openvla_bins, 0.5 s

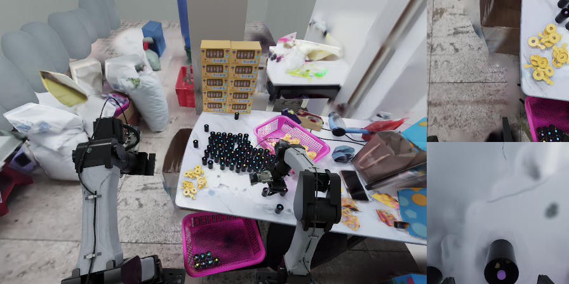R 240 206 869, -23 70 68, -13 -71 69, 63. L -246 80 646, 1 22 98, 100 2 -1, 92. Camera 846, 0 -68 -74

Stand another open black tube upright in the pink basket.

128 128 129 128 129 128 174 128 128 128 128 128 128 255
